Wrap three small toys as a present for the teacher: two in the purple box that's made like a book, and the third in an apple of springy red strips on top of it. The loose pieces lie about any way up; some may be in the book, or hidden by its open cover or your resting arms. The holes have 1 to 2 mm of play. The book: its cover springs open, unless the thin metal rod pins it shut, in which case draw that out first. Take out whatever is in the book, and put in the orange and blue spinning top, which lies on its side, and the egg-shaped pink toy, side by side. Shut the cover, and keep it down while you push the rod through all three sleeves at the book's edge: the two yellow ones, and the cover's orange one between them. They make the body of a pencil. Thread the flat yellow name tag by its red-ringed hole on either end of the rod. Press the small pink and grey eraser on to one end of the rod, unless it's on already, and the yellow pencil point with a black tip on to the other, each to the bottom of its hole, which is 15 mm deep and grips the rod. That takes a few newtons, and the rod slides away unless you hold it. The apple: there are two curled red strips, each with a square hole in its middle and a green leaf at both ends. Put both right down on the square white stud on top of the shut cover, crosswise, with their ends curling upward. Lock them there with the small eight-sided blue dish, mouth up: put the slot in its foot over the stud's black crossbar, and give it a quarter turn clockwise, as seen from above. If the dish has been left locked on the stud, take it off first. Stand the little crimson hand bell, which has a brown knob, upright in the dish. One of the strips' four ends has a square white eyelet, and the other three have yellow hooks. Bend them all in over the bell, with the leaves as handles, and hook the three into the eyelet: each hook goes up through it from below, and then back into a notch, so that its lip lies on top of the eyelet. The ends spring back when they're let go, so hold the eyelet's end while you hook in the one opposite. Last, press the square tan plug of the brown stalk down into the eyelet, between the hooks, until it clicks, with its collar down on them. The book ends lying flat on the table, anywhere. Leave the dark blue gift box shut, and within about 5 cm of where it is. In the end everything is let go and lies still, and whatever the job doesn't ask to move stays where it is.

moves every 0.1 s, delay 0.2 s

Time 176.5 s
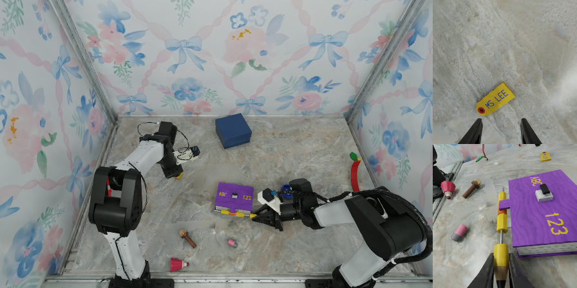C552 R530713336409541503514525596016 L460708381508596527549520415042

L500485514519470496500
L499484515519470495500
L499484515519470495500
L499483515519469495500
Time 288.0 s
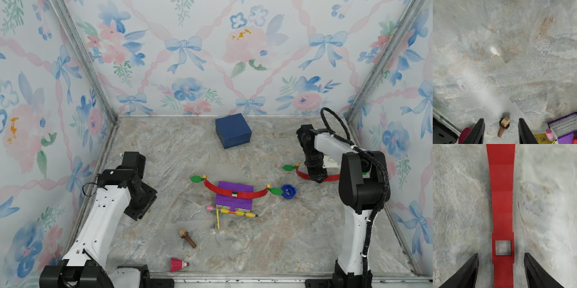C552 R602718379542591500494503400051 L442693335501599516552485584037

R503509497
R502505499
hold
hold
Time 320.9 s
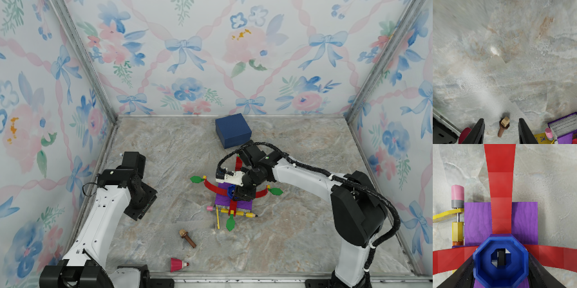C552 R514706356458591507518501598053 L442693335501599516552485584037

R501502501500508499500
R501502501500516498500
R502502501500522498500
R503502501500526498500
R503502501500528499500
R503502501500529500500
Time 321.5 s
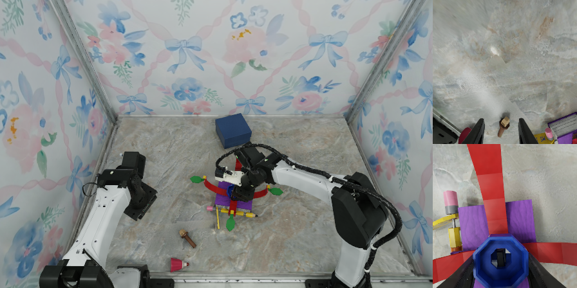C552 R514706356461591513534500594053 L442693335501599516552485584037

R503502501500530500500
R503501501500530500500
R503501502500530500500
R503502501500530501500
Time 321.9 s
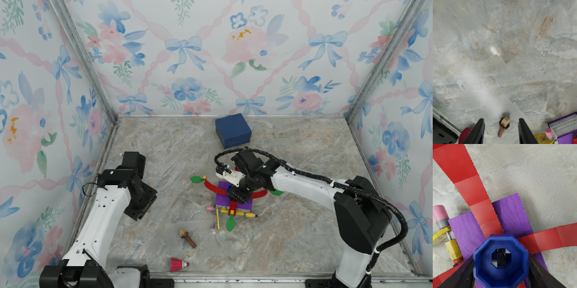C552 R514706356467592523558500582053 L442693335501599516552485584037

R503502501500530501500
R503502501500530501500
R504501501500529501500
R504501501500529501500
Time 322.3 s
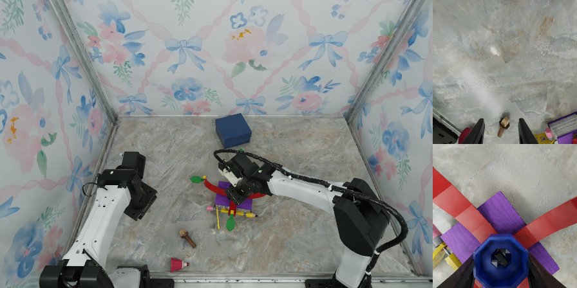C552 R515706357476591533580499559053 L442693335501599516552485584037

R504501500500529500500
R503501500499530500500
R503501500499530500500
R503501500499530500500
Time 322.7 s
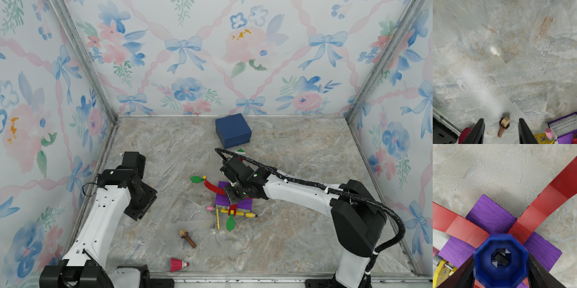C552 R515706357485591539592499539053 L442693335501599516552485584037

R503502499499529501500
R503502499499529501500
R502502499499529501500
R503502499499530501500
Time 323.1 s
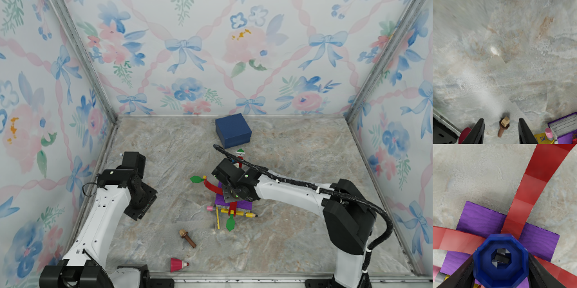C552 R515706357498591542600499508053 L442693335501599516552485584037

R502502498499530501500
R502502499499530501500
R502502499499521501500
R502502499500513501500
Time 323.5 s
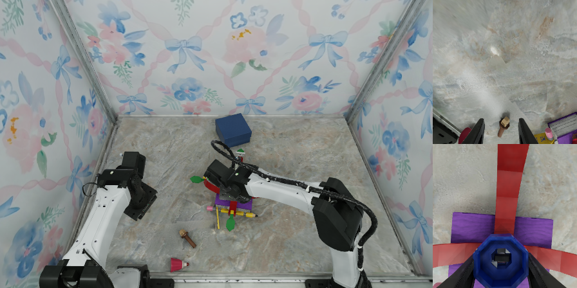C552 R516706357509591541599498484053 L442693335501599516552485584037

R502502500500507502500
R502502500500504501500
R501502500
R501502500
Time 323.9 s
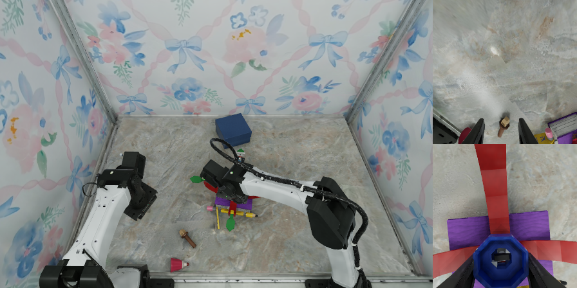C552 R516706356511591540596500474053 L442693335501599516552485584037

R501502500
R501501500
R502502500
R501501500499501499519
R501501500499501499519
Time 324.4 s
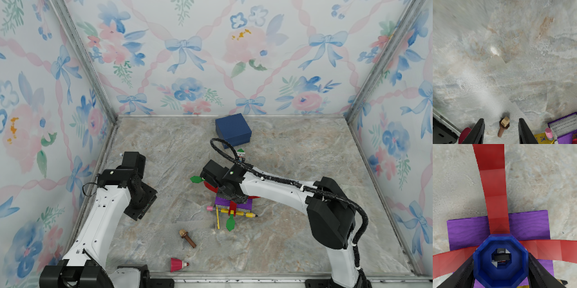C552 R516706356511591540596500473053 L442693335501599516552485584037

R501500500499500500512
R501495500
R501495500
R501495500
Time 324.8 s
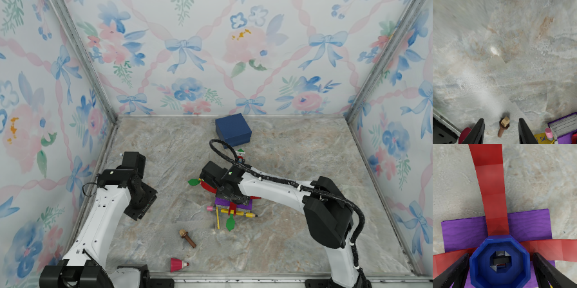C552 R516708356513591539596499472071 L442693335501599516552485584037

R501495500
R500495500
R500495500
R500495499
R499495499
R499496499
